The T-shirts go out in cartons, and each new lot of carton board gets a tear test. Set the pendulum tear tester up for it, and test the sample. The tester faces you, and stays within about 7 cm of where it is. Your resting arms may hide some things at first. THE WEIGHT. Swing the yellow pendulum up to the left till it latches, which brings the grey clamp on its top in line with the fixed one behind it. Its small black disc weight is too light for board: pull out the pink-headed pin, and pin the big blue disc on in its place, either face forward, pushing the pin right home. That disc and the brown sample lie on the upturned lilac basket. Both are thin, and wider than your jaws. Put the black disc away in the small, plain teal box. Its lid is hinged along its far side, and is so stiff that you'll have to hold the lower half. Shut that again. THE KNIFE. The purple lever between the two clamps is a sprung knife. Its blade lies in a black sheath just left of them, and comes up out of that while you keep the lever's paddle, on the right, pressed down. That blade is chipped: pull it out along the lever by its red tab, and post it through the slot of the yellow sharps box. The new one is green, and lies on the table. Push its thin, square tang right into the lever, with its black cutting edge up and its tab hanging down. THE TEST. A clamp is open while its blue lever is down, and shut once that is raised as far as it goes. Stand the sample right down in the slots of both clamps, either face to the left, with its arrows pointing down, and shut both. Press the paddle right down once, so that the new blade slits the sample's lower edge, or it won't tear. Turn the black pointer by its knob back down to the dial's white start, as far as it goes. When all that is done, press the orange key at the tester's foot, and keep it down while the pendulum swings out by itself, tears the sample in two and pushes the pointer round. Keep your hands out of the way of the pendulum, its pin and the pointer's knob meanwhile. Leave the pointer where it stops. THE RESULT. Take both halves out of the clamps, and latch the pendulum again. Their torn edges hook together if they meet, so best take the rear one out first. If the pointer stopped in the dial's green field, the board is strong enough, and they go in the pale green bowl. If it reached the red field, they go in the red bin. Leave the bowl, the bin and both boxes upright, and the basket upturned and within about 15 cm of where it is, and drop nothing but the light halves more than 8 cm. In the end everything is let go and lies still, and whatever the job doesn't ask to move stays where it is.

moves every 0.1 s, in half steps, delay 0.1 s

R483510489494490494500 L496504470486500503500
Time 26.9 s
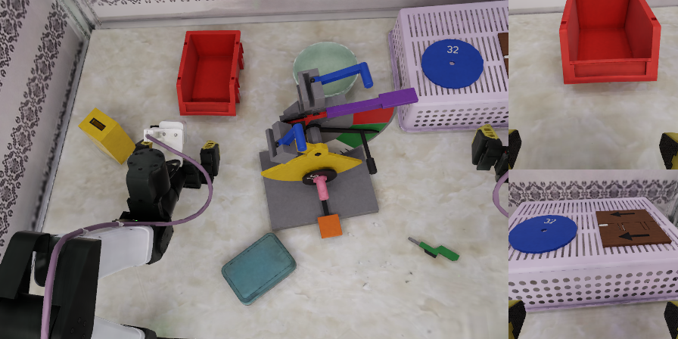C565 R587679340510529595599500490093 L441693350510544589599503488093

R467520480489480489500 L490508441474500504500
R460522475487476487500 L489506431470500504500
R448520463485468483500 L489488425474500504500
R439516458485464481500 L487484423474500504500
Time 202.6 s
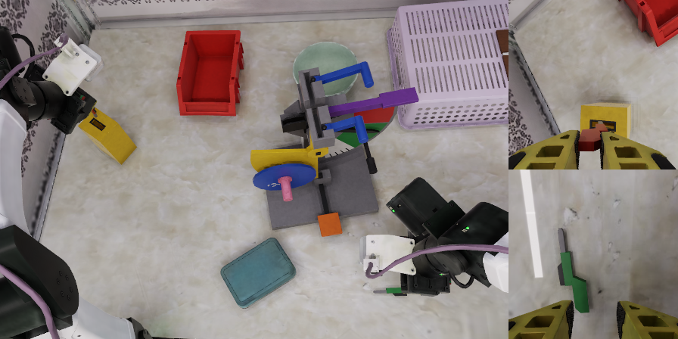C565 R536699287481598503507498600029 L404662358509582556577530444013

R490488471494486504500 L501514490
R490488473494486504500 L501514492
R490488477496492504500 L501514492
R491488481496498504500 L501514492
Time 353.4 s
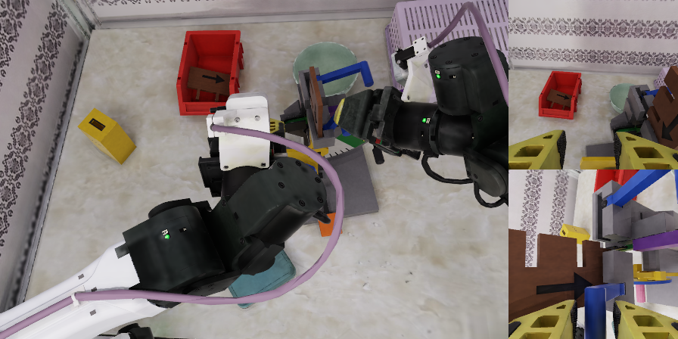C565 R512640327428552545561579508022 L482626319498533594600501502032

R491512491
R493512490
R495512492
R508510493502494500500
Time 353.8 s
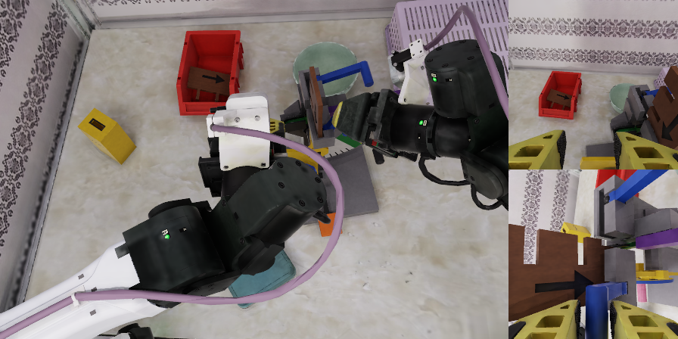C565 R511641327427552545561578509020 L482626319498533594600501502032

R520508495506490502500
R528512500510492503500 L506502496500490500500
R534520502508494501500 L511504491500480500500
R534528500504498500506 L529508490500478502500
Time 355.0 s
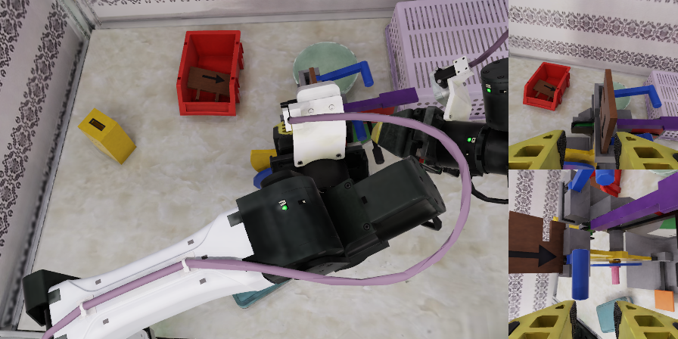C565 R526644321427553543562578508025 L501624319490536593599496513032

R535476456496490500500 L521520511503494512500
R530468468500494502500 L506518506503494512500
R527462476504496504500 L500516504503496512500
R521458481506496504500 L500516506503496512500
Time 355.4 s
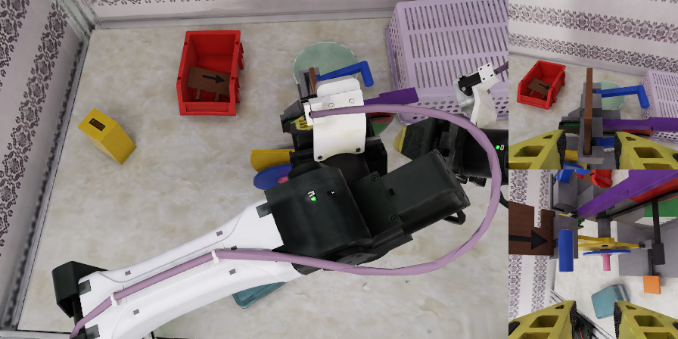C565 R532644318428555541563578506025 L505625320489537592599496514032

R517458483508496503500 L500518506503496512500
R515458485508496503500 L500518506503496512500
R517458485508498503500 L500518506503496512500
R517458485508498503500 L500516504501496510500
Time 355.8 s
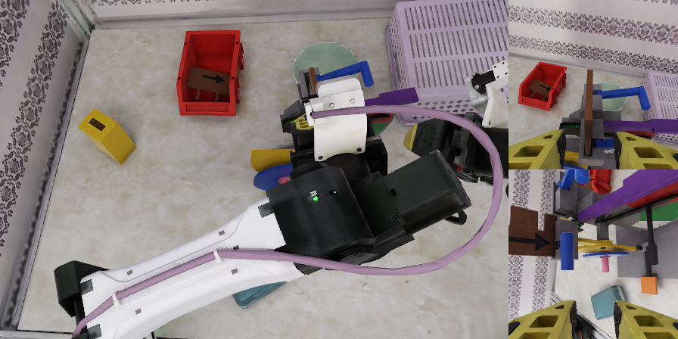C565 R534642318428555543563578506025 L505625320488535593599497514032

R513460485508496503500 L498512502500498506500
R509462483506496504500 L498506500
R505466484504494504500
R503468484504494502500
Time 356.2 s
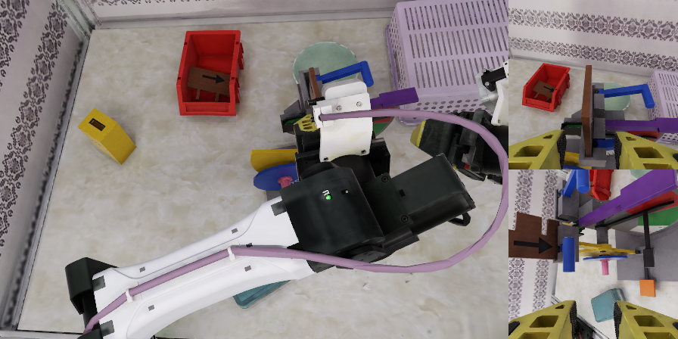C565 R536641318429554545563578506025 L505627321486535593599500515032

R503470484504494502500
R503470484504494502500
R503474484504494502500
R501476486504496504500
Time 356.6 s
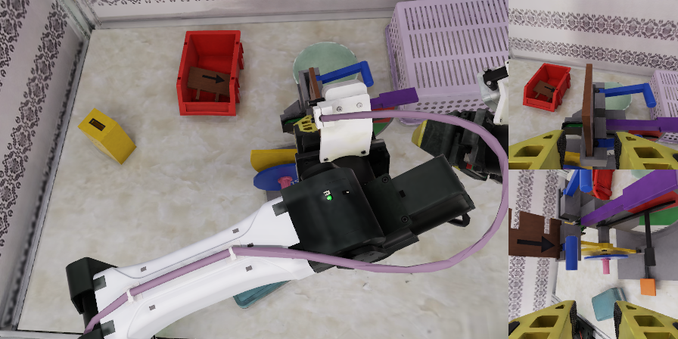C565 R536639317428553545562578507025 L505627321485535593599501515032

R499486488
R500494494
hold
hold
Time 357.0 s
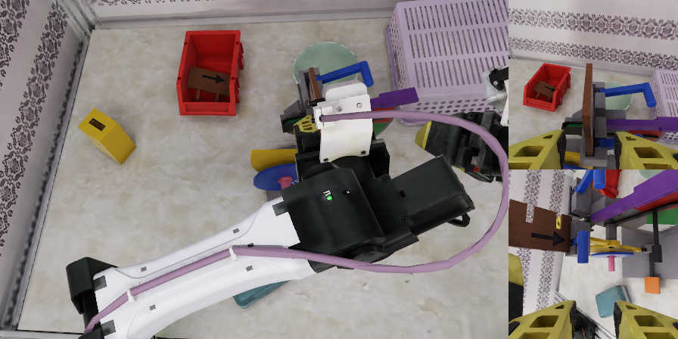C565 R536637316427552545561579509025 L505627321485535593599501515032

hold
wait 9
L507498514500504498500
L516500527500506494500
L514504535500506496500
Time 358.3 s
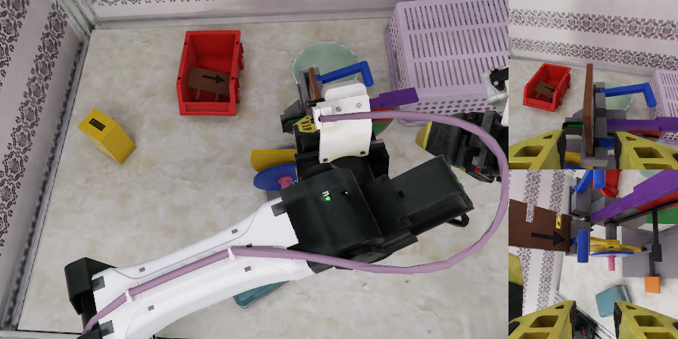C565 R536637315427552545561579509025 L505627321486534593599501515032

L511508541500506496500
L505510542
L505508540498504496500
L508502532498504494500
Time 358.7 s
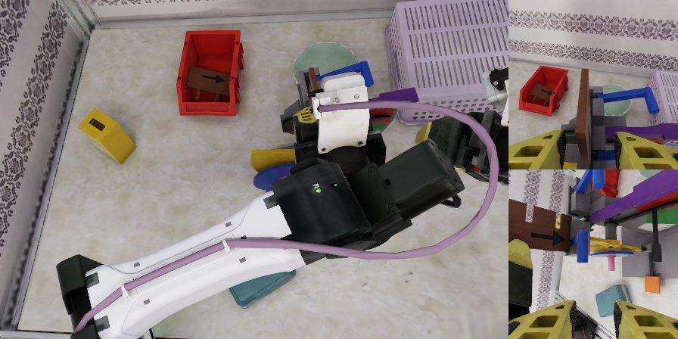C565 R536637316427552544561579509025 L505629325486534593599501514032

L504502526
L499506520498502498500
L495508518
L493506518498500500500
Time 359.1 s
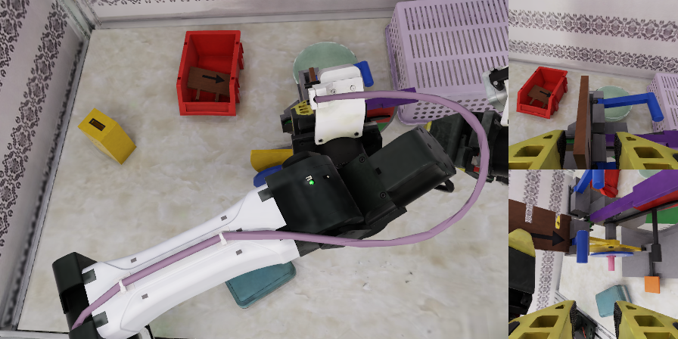C565 R536637316427552544561579509025 L504630328486534593599501514032

L491508519
L495504518
L499502514
L503498512
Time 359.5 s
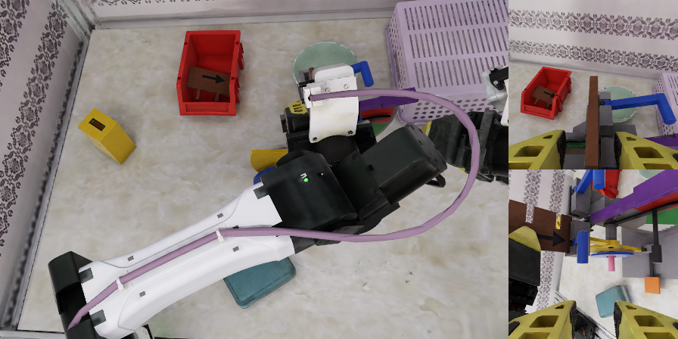C565 R536637316427552545561579509025 L502631329485534593599502515032

L505500510
L505500510
L505500510
L505500508
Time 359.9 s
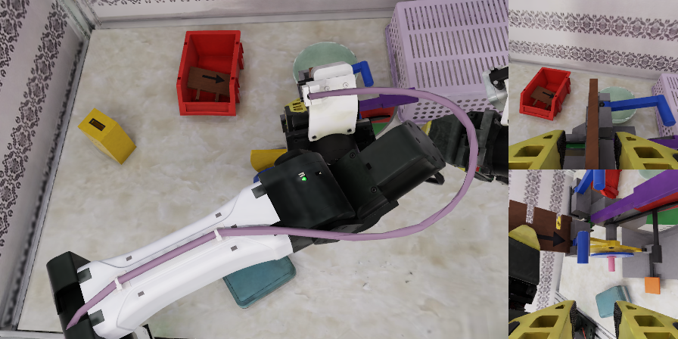C565 R536637316427551545561579509025 L502631330485534593599502515032

L504500506
L504500502
hold
hold
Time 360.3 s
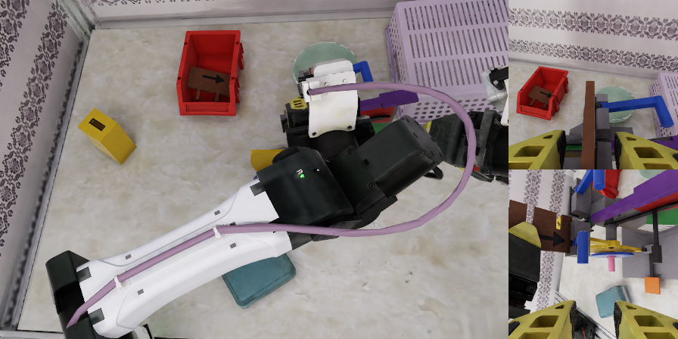C565 R536637316427551545561579509025 L503631330487535593599501514032

hold
hold
L500498500500498500468
L500498500500498500468
L500498500500498500488
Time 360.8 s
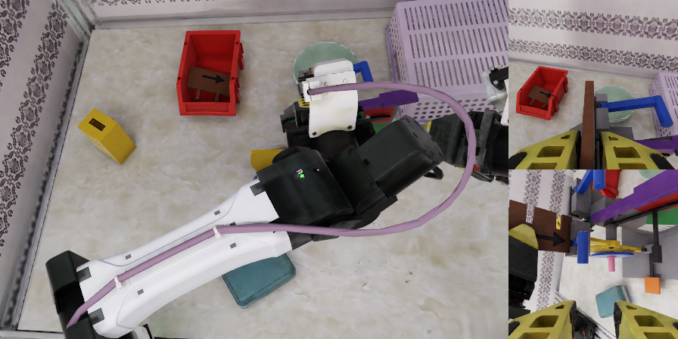C565 R536637316427551545561579509025 L503631330487535593599501514008

L498498500
L498498500
hold
hold
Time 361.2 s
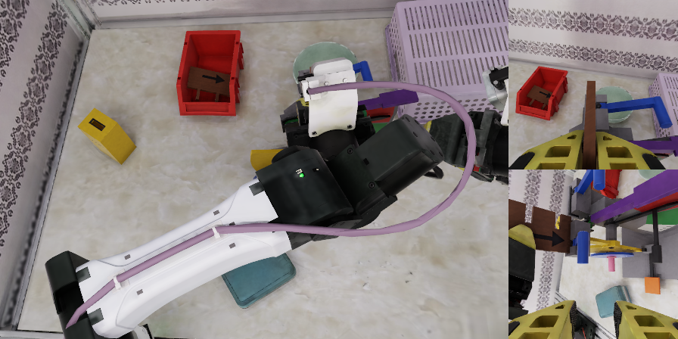C565 R536637316427551545561579509025 L503631330487535593599500514005

L500504502
L500506502
L500506502
L500506502
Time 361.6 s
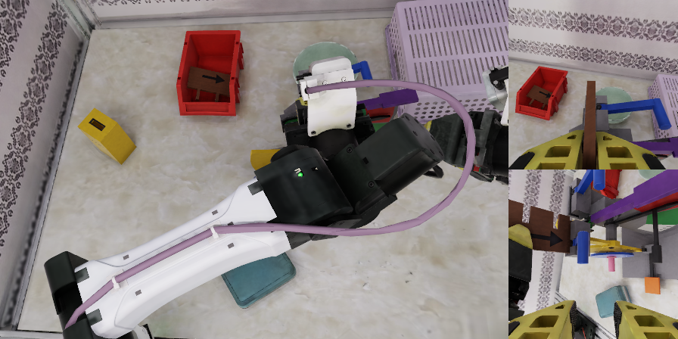C565 R536637316427551545561579509025 L503630330487535593599500514005

L500506502
L500506502
L500504502
hold
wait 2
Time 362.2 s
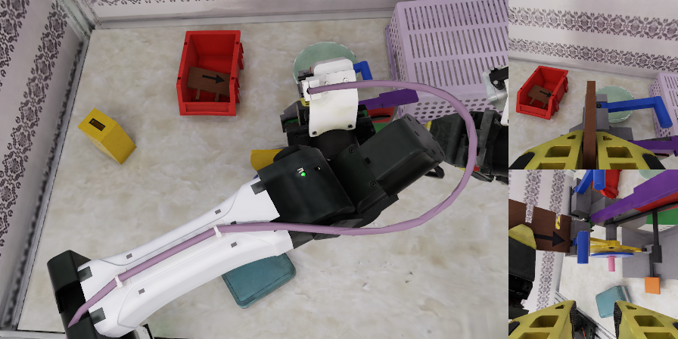C565 R536637316427551545561579509025 L503631330486535593599501514005

hold
L500494500
L500488500
L500482500
L498482500
L498480500
L498480498
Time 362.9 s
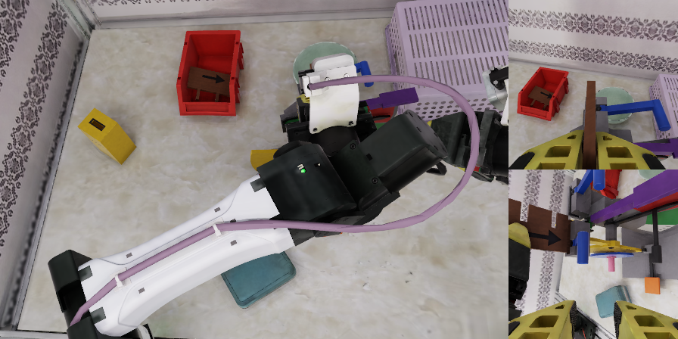C565 R536637316427551545561579509025 L503629331486536592599501514005

L498478498
L500482498
L500484500
L500484500
